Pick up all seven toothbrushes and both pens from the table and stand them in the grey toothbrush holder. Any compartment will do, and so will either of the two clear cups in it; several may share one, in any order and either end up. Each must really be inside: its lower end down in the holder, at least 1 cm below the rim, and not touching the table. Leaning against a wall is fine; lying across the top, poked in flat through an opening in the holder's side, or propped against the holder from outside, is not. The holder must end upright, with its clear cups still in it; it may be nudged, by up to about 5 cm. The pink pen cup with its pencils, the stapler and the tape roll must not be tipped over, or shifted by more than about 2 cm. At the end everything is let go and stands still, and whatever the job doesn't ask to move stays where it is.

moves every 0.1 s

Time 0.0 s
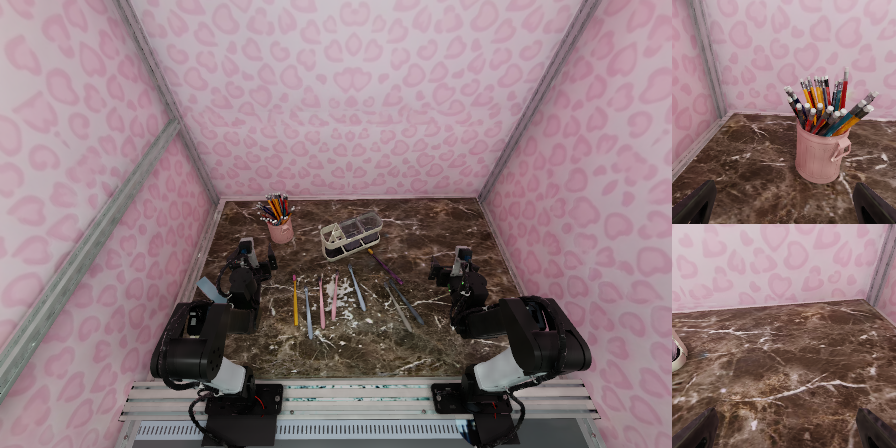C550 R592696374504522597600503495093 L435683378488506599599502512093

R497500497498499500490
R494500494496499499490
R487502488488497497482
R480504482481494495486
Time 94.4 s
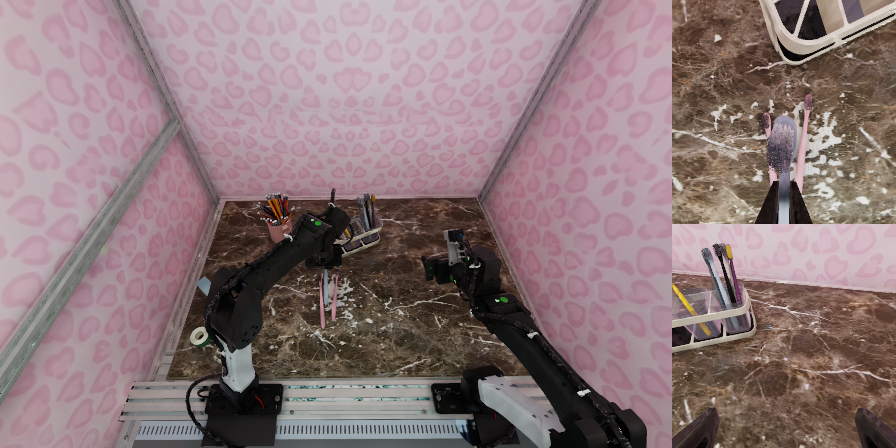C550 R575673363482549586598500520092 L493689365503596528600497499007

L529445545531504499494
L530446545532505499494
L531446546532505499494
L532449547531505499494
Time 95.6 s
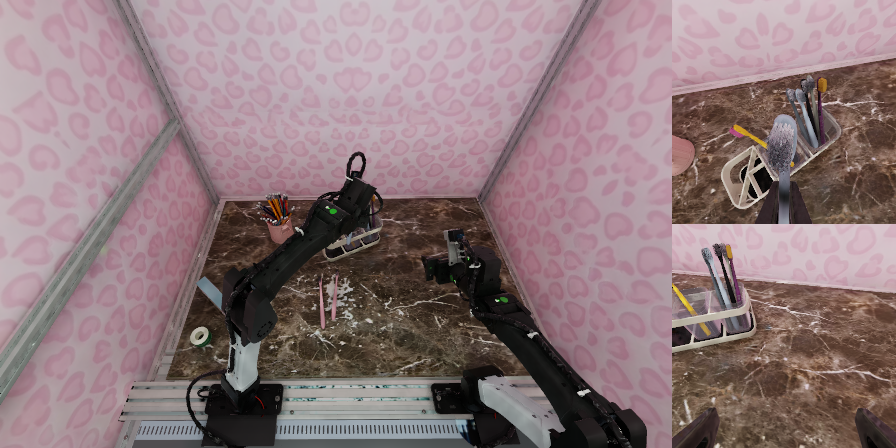C550 R575673363482549586598500520092 L513657393513563577598503481007

L508479509509499497494
L508480509508499497494
L507480508508498497494
L507480507508499497494
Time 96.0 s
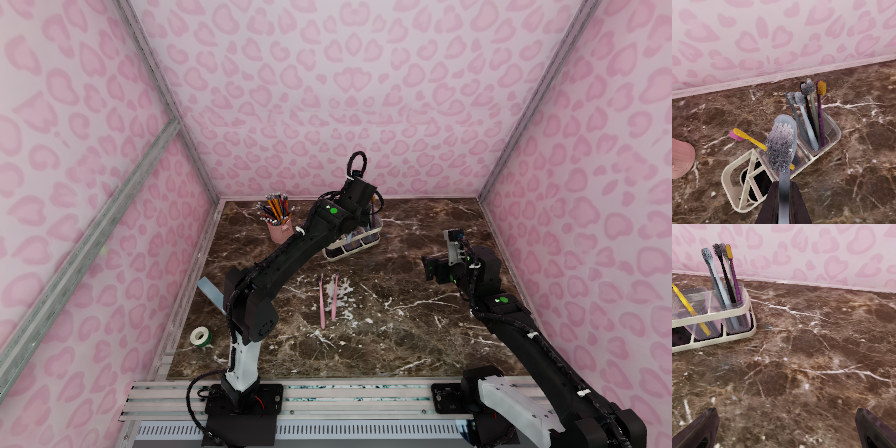C550 R575673363482549586598500520092 L514656393513562577598504481007

L506481506508499497494
L506481506507499497494
L507482506507499496494
L507481506507499496494
L507482506507499496494
L506481506507499496494
L507482506507499496494
L507482506507499496494
L507481506507499496494
L506481506507499496494
L507482506507499496494
L507482506507499496494
L507481506507499496494
L506482506507499496494
L507482506507499496494
L507482506507499496494
L507481506507499496494
L506482506507499496494
L506482506507499496494
L507482511510499495494
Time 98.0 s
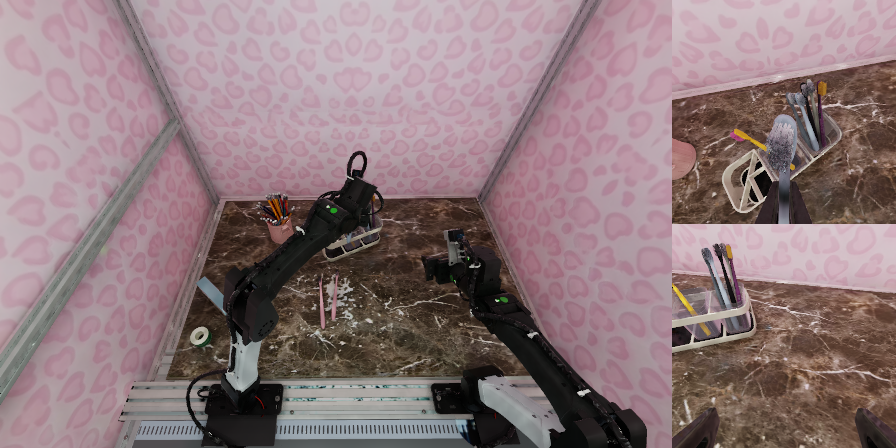C550 R575673363482549586598500520092 L514656393513562577598504481007

L508482517513499494494
L511481531521498491494
L514479543528497489494
L515474554531497488494
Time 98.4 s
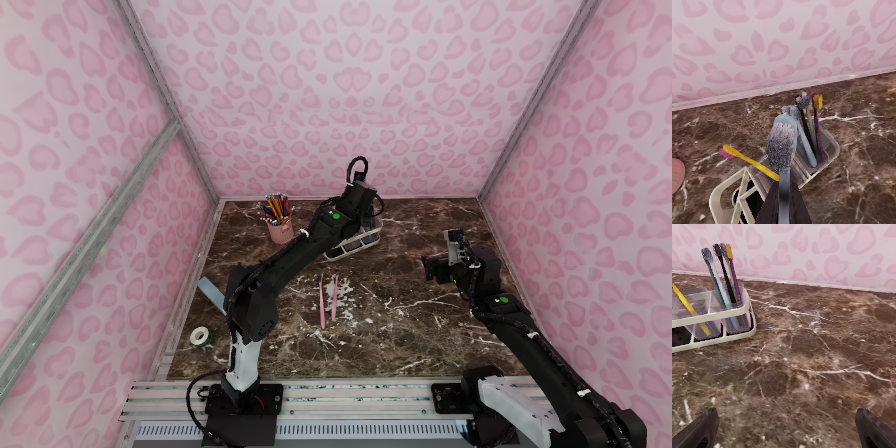C550 R575673363482549586598500520092 L517659399515553583598503480007

L514468561531497487494
L513474555525497489494
L512480546519498491494
L511489528515499492494
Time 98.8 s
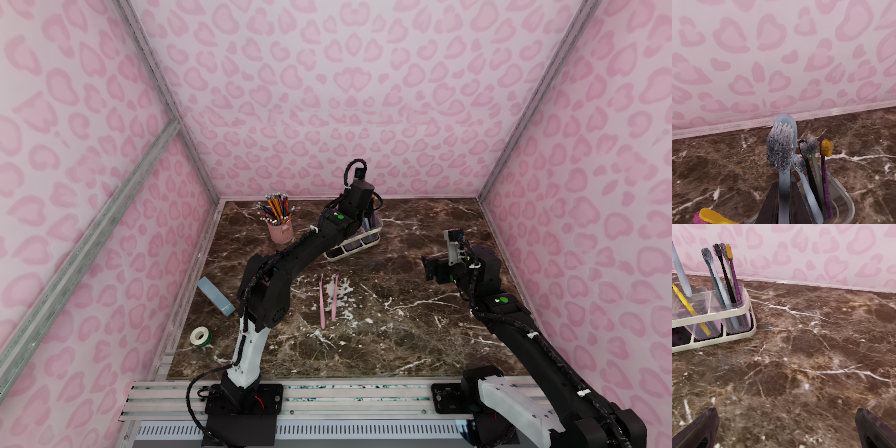C550 R575673363482549586598500520092 L519663414515541590598502483007

L509498515514499492494
L507513504512500492494
L506526498510500493494
L506524495510500493494
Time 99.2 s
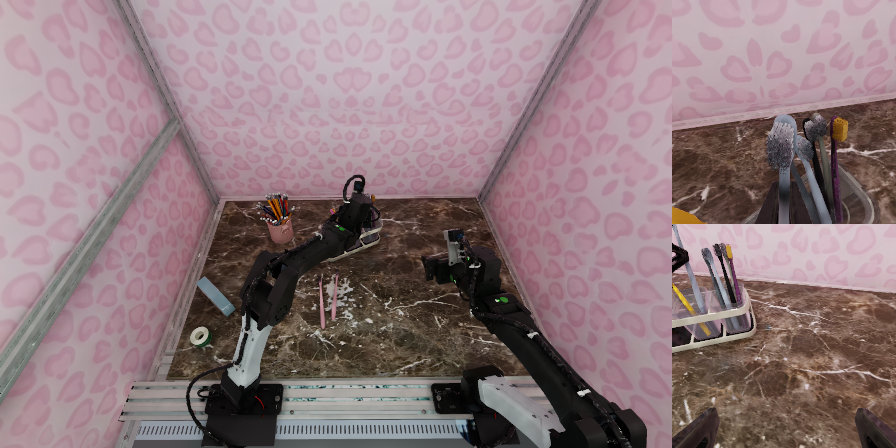C550 R575673363482549586598500520092 L518678414515541590598502483007

L508516496512499492494
L508505498513499491494
L510500498513499491494
L510494499511499492494
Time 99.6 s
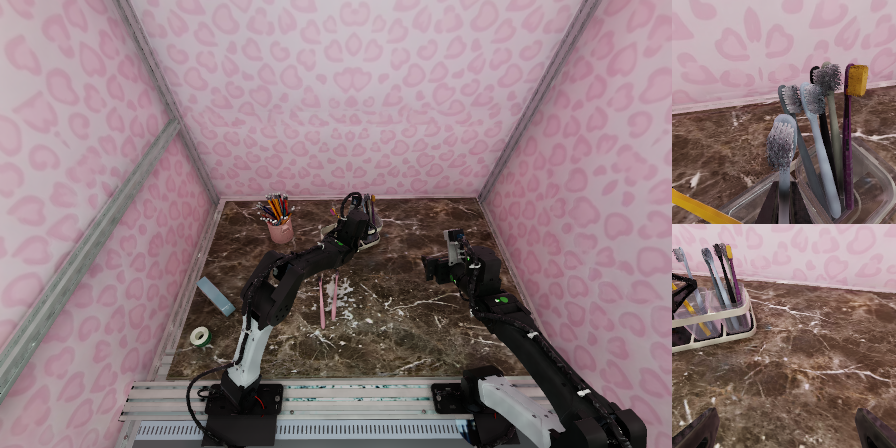C550 R575673363482549586598500520092 L518688411516539591598501483007

L509490501510499493494
L508487502509499494494
L507487502508499494494
L507487502507499495519
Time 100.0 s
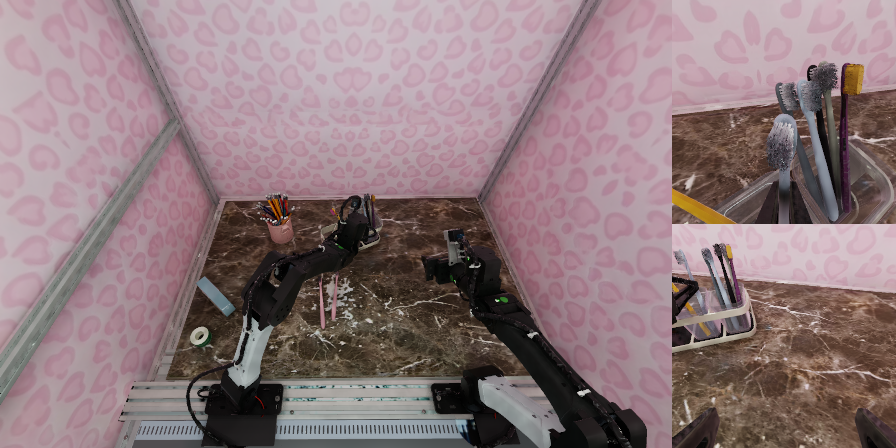C550 R575673363482549586598500520092 L518688411516536592598500483009

L507487502507499495519
L507488502506499495515
L507488502506499496500
L507489501506499496500
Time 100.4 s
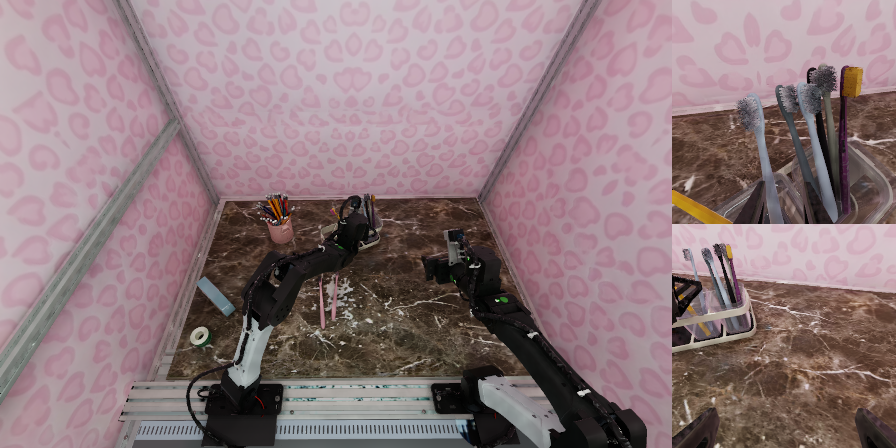C550 R575673363482549586598500520092 L518688411517535592598499483025

L507489501506499496500
L506488496506499496500
L505487491506499496500
L500486476502498496500
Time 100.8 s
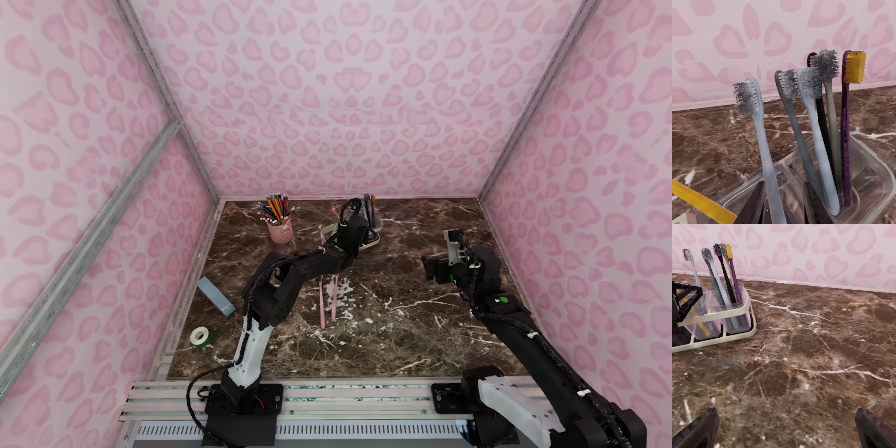C550 R575673363482549586598500520092 L518691409516537592598500483025

L496478465499498495500
L489472456490496495500
L484475453482495495500
L479482454475493496505
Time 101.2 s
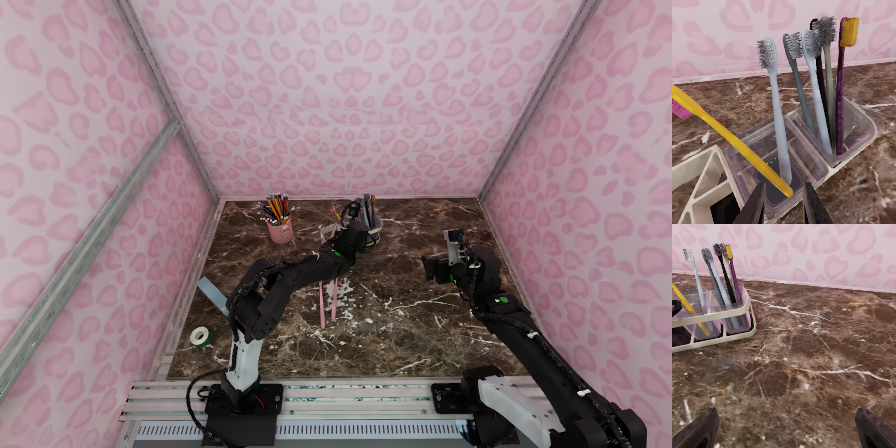C550 R575673363482549586598500520092 L514689396514550586599499484026

L475494452469493497505
L475503452466493498500
L475505451465494498500
L473506451464493498500
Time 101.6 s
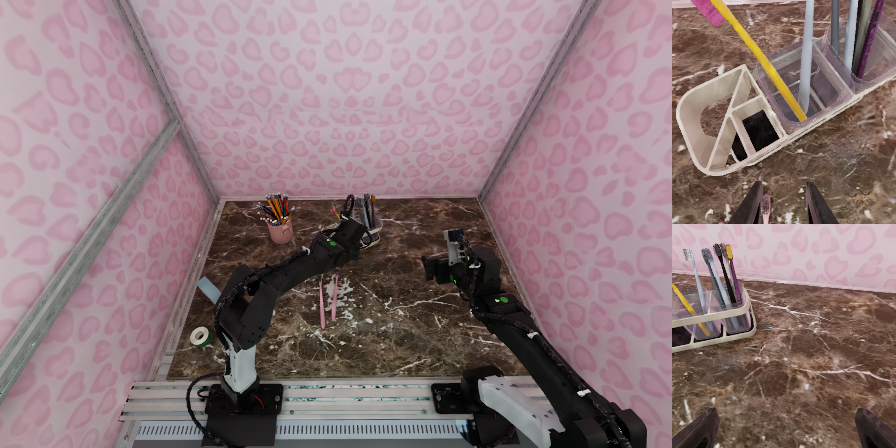C550 R575673363482549586598500520092 L506692382508577563599497490030

L471504452464493498500
L472505452464493498500
L473509451464493499500
L475516452463493500500
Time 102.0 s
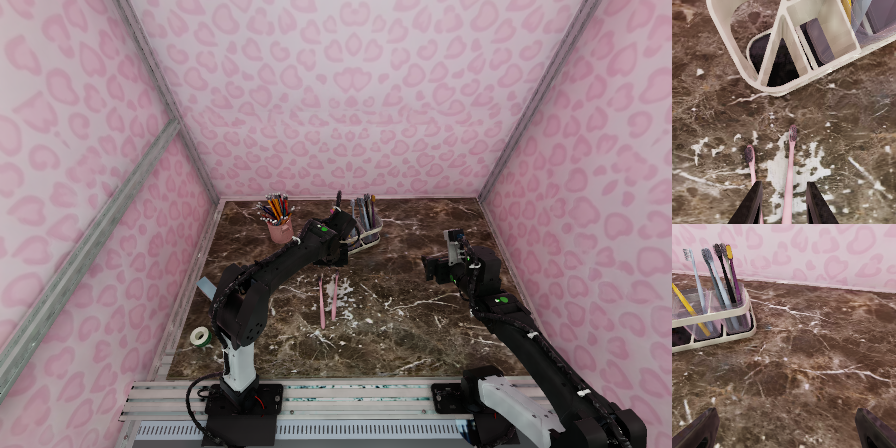C550 R575673363482549586598500520092 L496695369504595532600496498030

L477523453462494501500
L480532459463494501500
L483535463464494501500
L490528473473496500500
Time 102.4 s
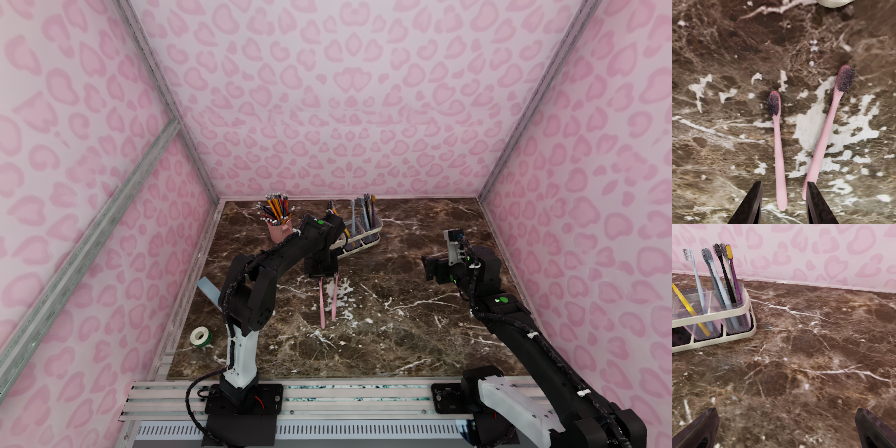C550 R575673363482549586598500520092 L488706358500600495600501506030

L496521482481497499500
L502508490490499498500
L504500497496500498500
L504497500
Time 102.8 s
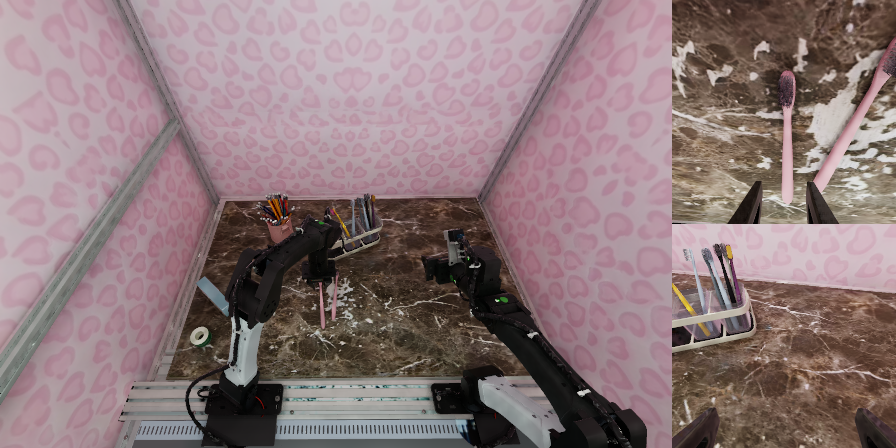C550 R575673363482549586598500520092 L487711354500598482600501508030

L503496502
L503497503
L503497503
L503497503
L503497503
L503497503
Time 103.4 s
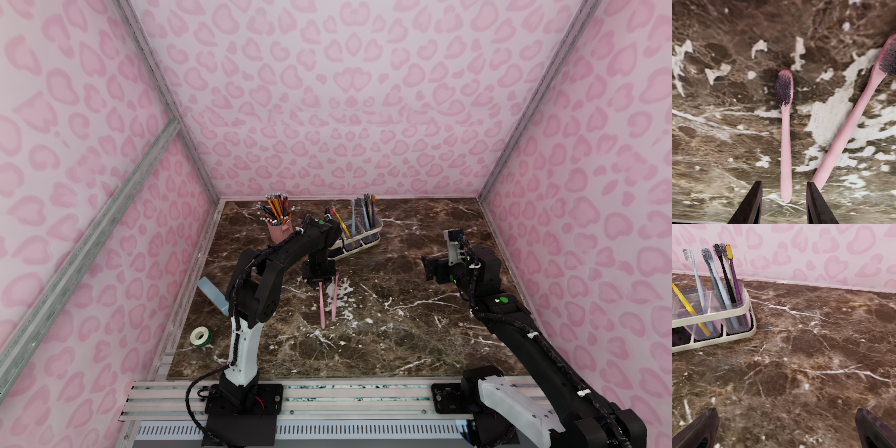C550 R575673363482549586598500520092 L488710354501598482600501508030

L502498503
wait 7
L500504500
L500509501
L499520502
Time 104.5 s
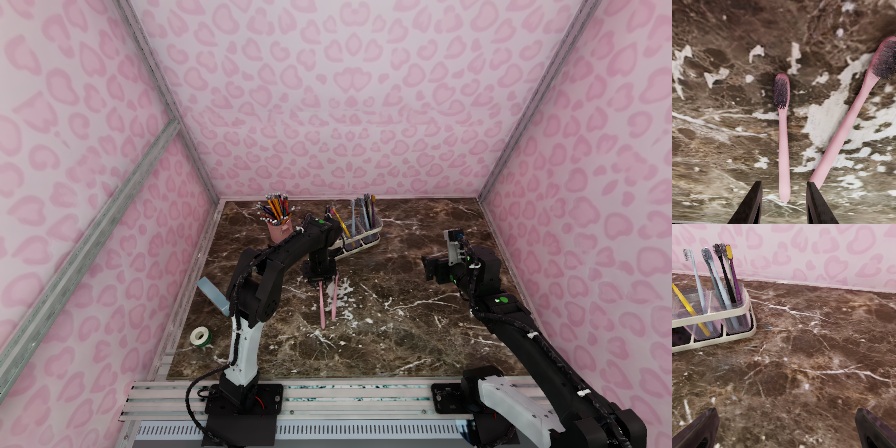C550 R575673363483549586598500520092 L488711355501598482600501508030

L499531503500499500500
L498534502
L498533503
L499526504
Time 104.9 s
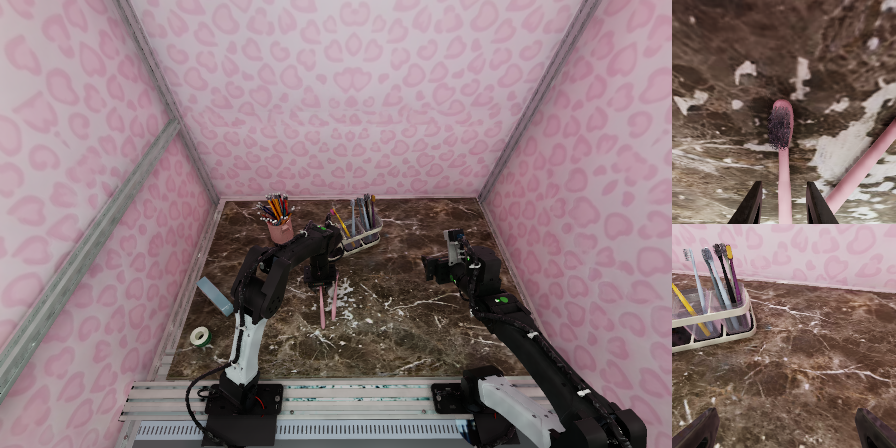C550 R575673363483549586598500520092 L487720354500598480600502508030

L500522504
L500517503
L499514502
L499514502
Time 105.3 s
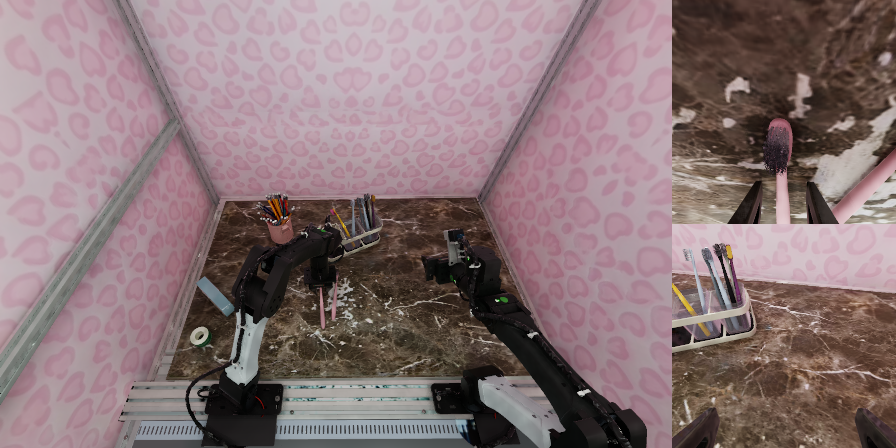C550 R575673363483549586598500520092 L488722355501598481600501508030

L499514501
L499514501502500500470
L498514500501500501470
L497514500501500501489
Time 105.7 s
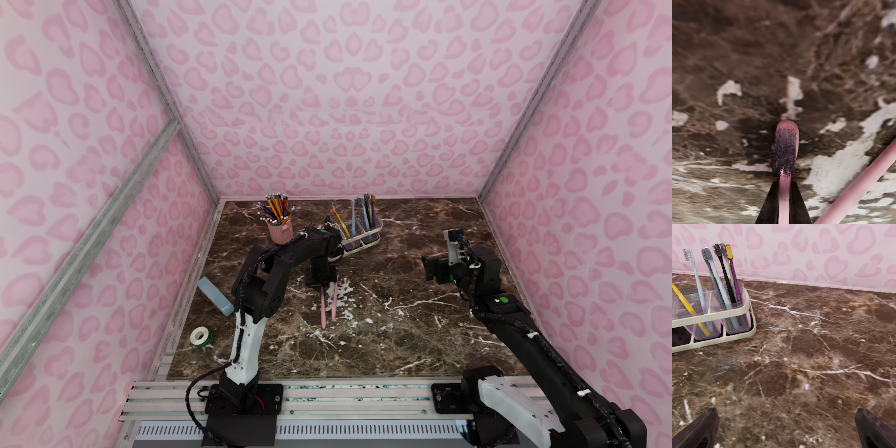C550 R575673363483549586598500520092 L488722355503598481600499509007

L497513500501500502494
L497513500501500502494
L497513500501500502494
L497507499
L497501498
L498483495504500502494
L498465492508500502494
L499447489514500502494
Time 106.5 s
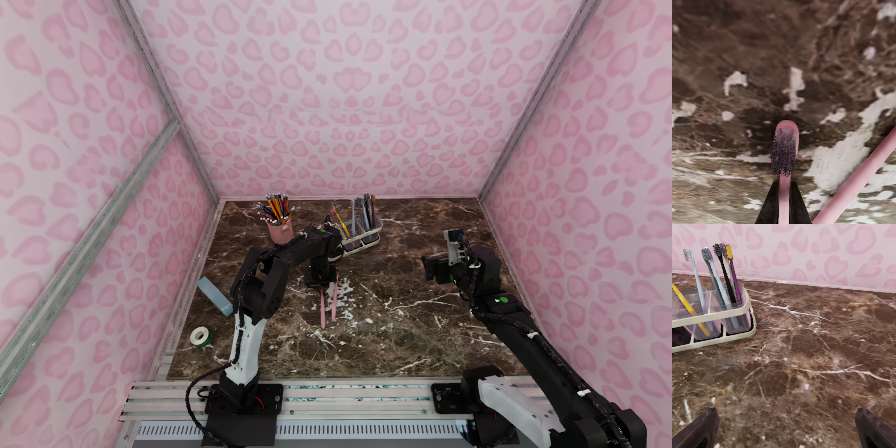C550 R575673363483549586598500520092 L488719354502599484600499508007

L502432487520501502494
L504430490524501502494
L503436494524500503494
L502444501524499503494
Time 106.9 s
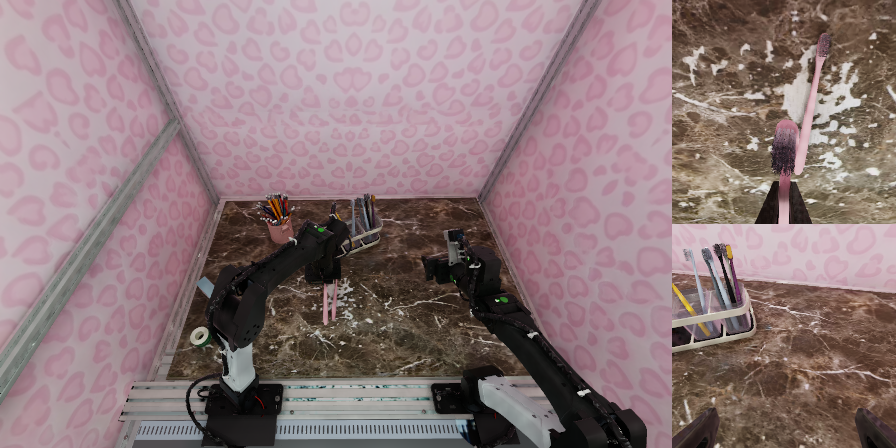C550 R575673363483549586598500520092 L492697351503600506600497503007

L503447508524498504494
L507445519526498503494
L511441527529498501494
L512442534530499501494
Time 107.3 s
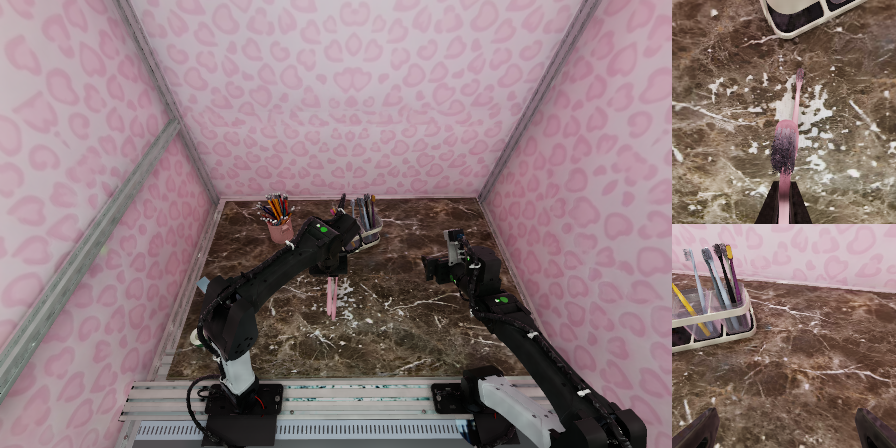C550 R575673363483549586598500520092 L496684355501596526600499500007

L513444538531499500494
L515447545531499500494
L518452549531499500494
L519459552530500501494
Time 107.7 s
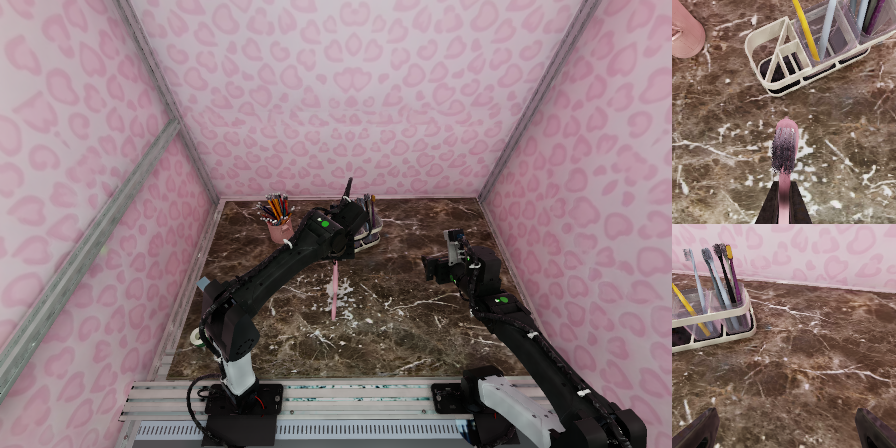C550 R575673363483549586598500520092 L501670366501587550600499499007

L519466551528501501494
L515473542523500501494
L516470543524500500494
L516466544525500499494
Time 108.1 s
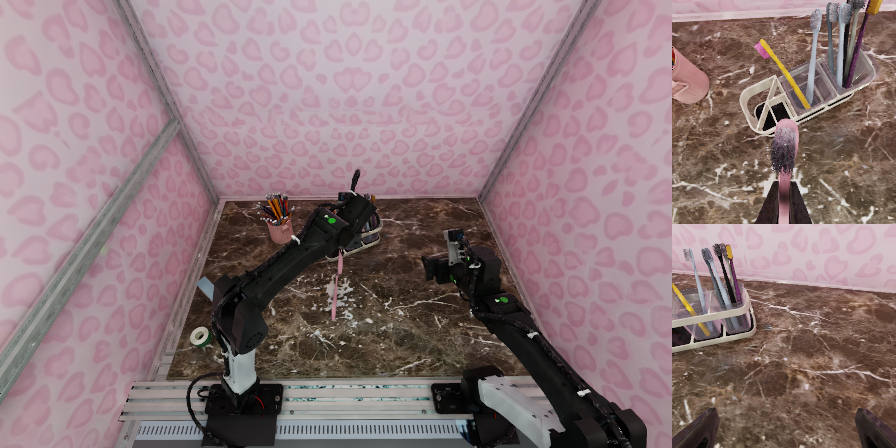C550 R575673363483549586598500520092 L505666377500577564600502497007

L516467541524501498494
L516462543525501498494
L516457546526500498494
L514456542523500497494
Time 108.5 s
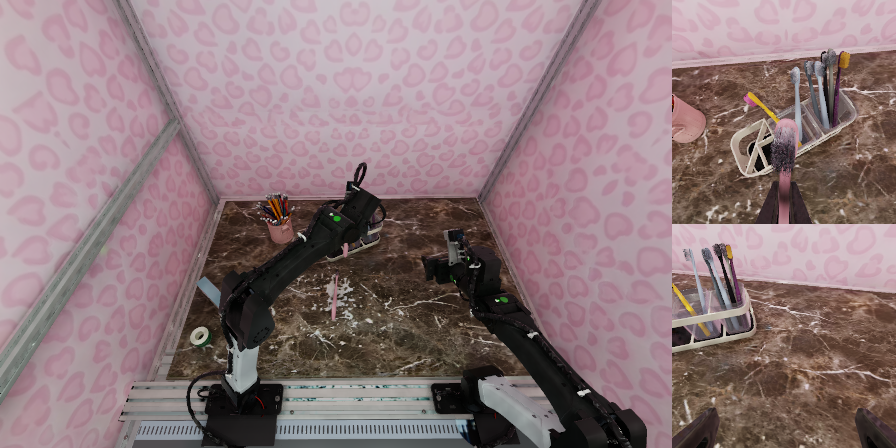C550 R575673363483549586598500520092 L511660387503566575600504493007

L509460534519499497494
L503468523514498497494
L499475516511497497494
L499481511509497498494
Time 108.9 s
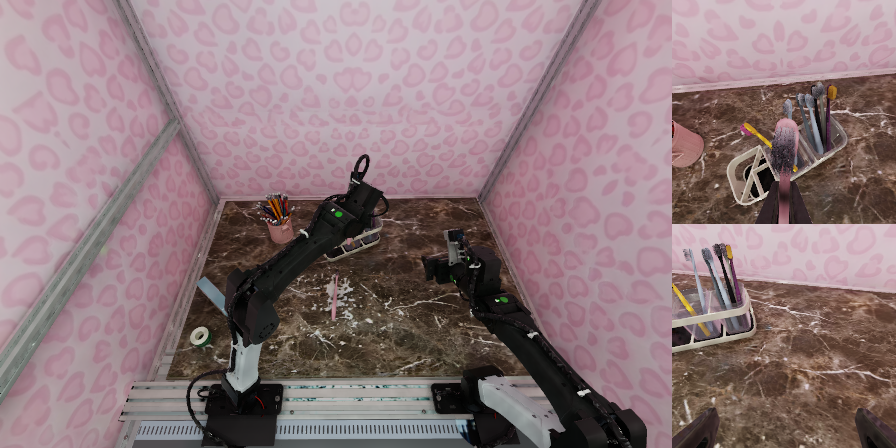C550 R575673363483549586598500520092 L513655392504560580600504492007

L499484510508497498494
L499484509507497497494
L500484509507497497494
L500484509507497497494
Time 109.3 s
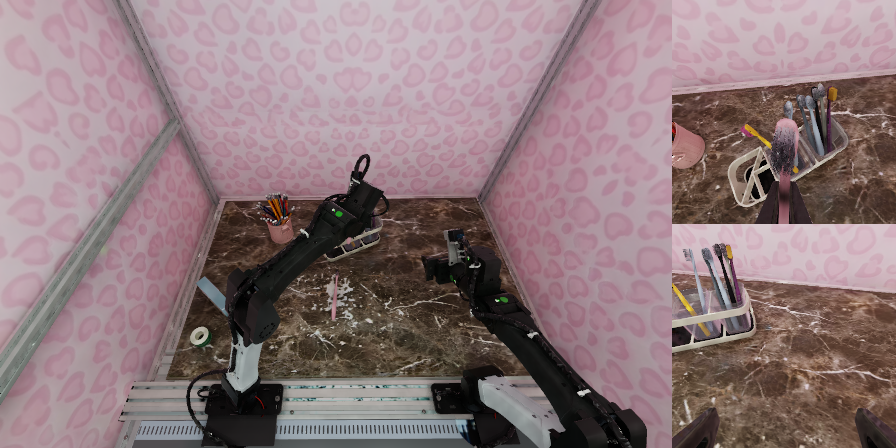C550 R575673363483549586598500520092 L513655392504559581600504492007

L499485508507497497494
L499486508507497497494
L499487508507497497494
L499487507507497497494
L499487508507497497494
L499487508506497497494
L499487507506498497494
L499487507507498497494
L499487507507498497494
L499487507506497497494
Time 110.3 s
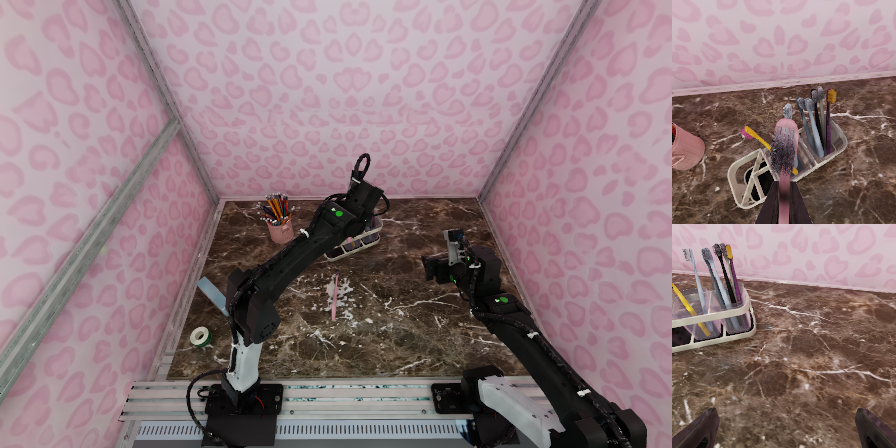C550 R575673363483549586598500520092 L513654392504559581600504492007

L498488507506497497494
L498488507506497497494
L498488507506497497494
L498488507506497497494
L498488507506497497494
L498488506506498497494
L499490505505498497494
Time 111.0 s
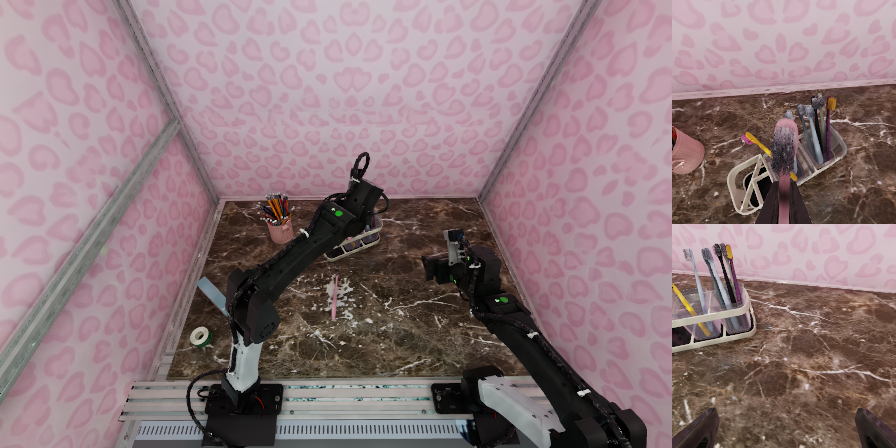C550 R575673363483549586598500520092 L513653394504556583600503493007

L499494503503499498494
L499495501
L499496500
L498497499
L498497500
L499497506505499498494
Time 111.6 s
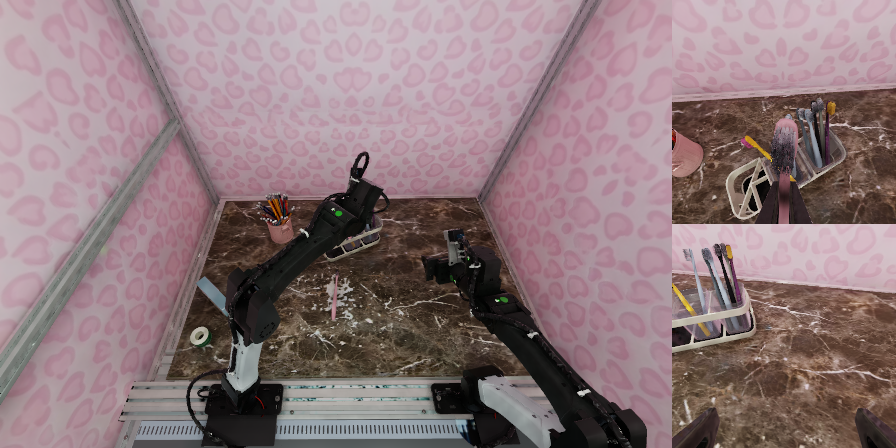C550 R575673363483549586598500520092 L513652395504555584600502494007

L499496512508499497494
L498495526515499495494
L498489538522499492494
L498487545523499491494
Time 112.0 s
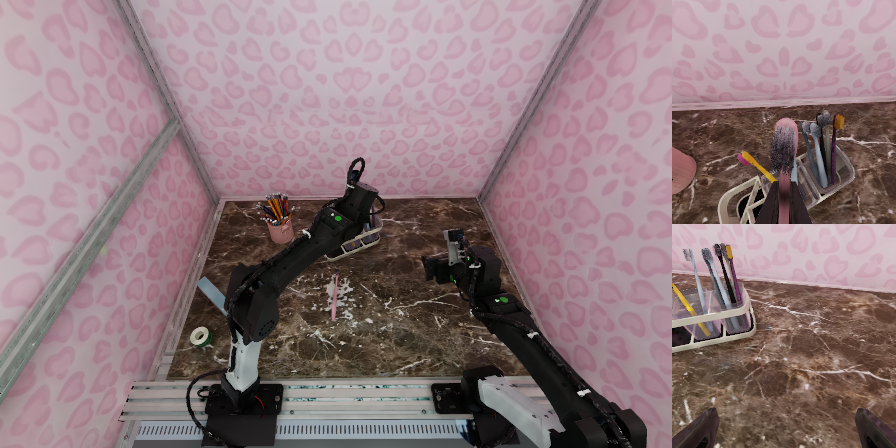C550 R575673363483549586598500520092 L512657402503546588600501496007

L501485547521500491494
L506498536515501493494
L510520524509502496494
L513539508505503498494
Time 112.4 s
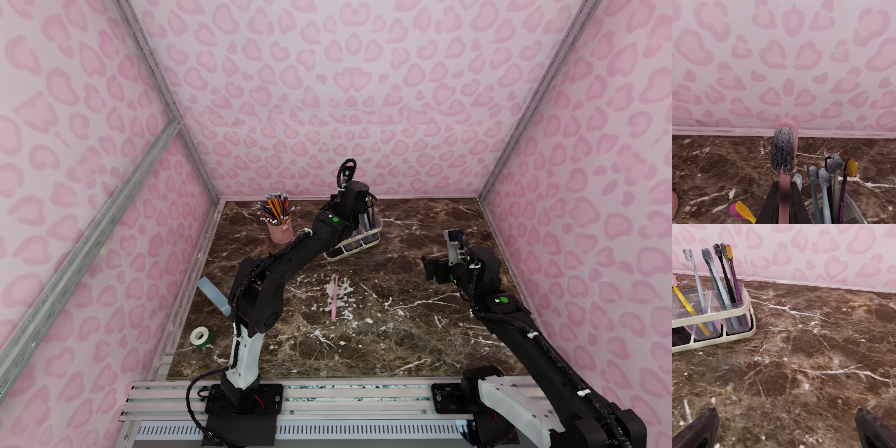C550 R575673363483549586598500520092 L510659413503534594600496499007

L513550499503504498494
L512553494503504498494
L512550493504503497494
L513538492504503497494
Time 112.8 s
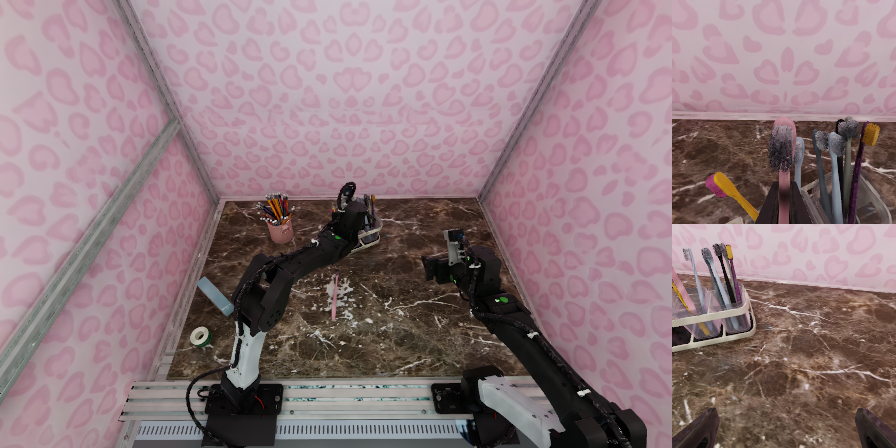C550 R575673363483549586598500520092 L511676411504533594600495497007

L510536492503502498494
L506527494
L505517495
L507506497
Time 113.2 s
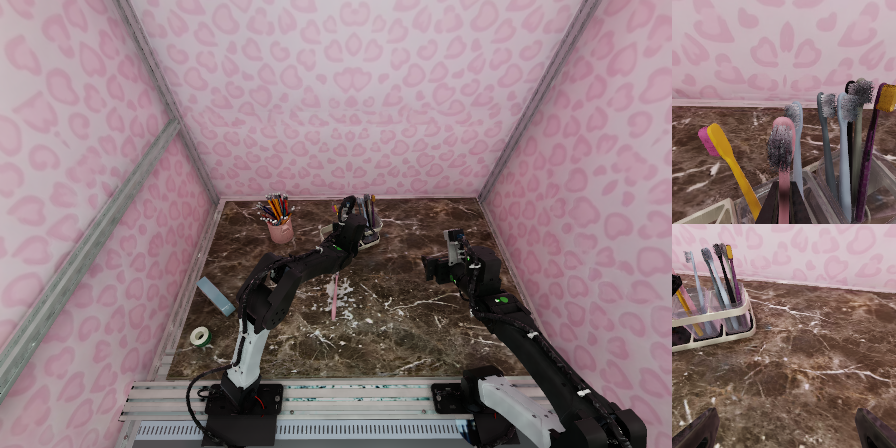C550 R575673363483549586598500520092 L512685409504533594600495497007

L507500497
L507501497502501499519
L507503496501502500519
L507504496500502500515
